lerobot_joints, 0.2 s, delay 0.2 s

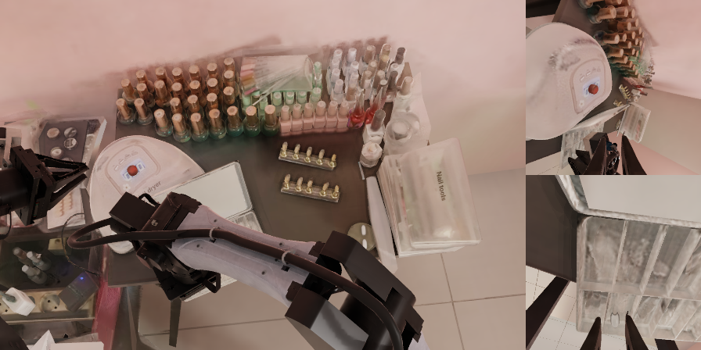R joints 54 132 104 -63 1 28, 258 124 22, 0 -1 -100, 44 -90 0, 19. L joints 28 108 81 -52 58 -15, 400 282 166, 49 -69 -53, 32 -42 85, 12. Camera 42 36 823, 45 -4 -89, -9 -100 0
{"right_j1.pos": 53.9, "right_j2.pos": 131.9, "right_j3.pos": 103.6, "right_j4.pos": -62.5, "right_j5.pos": 0.5, "right_j6.pos": 27.9, "right_grip.pos": 21, "left_j1.pos": 27.7, "left_j2.pos": 107.6, "left_j3.pos": 81.0, "left_j4.pos": -52.3, "left_j5.pos": 57.7, "left_j6.pos": -14.7, "left_grip.pos": 13}

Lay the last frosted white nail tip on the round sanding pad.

{"right_j1.pos": 54.0, "right_j2.pos": 131.9, "right_j3.pos": 103.2, "right_j4.pos": -62.4, "right_j5.pos": 0.5, "right_j6.pos": 28.2, "right_grip.pos": 20, "left_j1.pos": 27.7, "left_j2.pos": 107.6, "left_j3.pos": 81.0, "left_j4.pos": -52.3, "left_j5.pos": 57.7, "left_j6.pos": -14.7, "left_grip.pos": 13}
